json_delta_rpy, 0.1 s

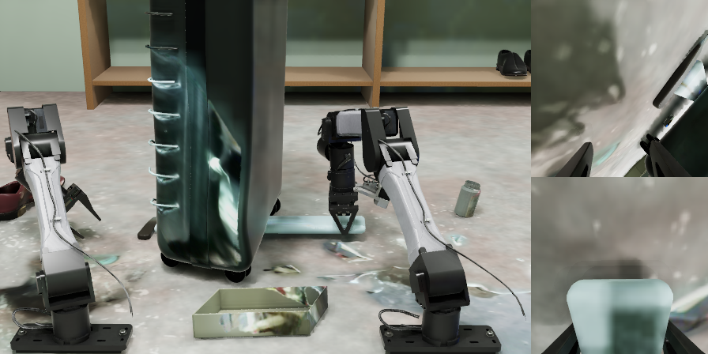R 462 -204 32, -2 -8 -100, -99 10 1, 69. L 420 399 43, 8 -66 -75, 43 -65 62, 53. Camera -1019 -22 663, 94 0 -33, 1 -100 0

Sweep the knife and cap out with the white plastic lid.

{"right": {"position": {"x": -0.3, "y": -2.6, "z": 0.7}, "rotation": {"roll": -0.4, "pitch": 0.0, "yaw": 0.1}, "grip": 0.69}, "left": {"grip": 0.57}}
